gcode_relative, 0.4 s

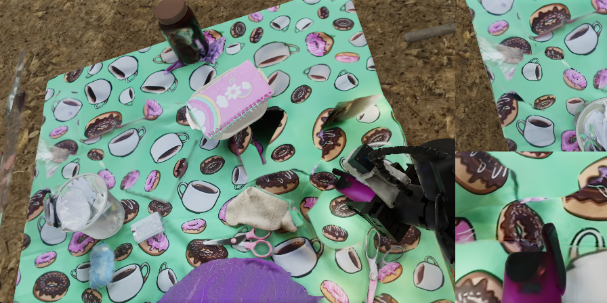R 311 -152 15, 41 73 -55, 87 -50 -2, 54. L 278 449 310, 47 1 -88, -1 -100 -1, 93. Camera -1 -204 724, 45 35 -82, 17 -94 -30

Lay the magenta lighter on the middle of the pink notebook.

T1 G91 G1 X-0.2 Y0.4 Z-1.0 A-0.1 B0.1 C0.1 S20.4
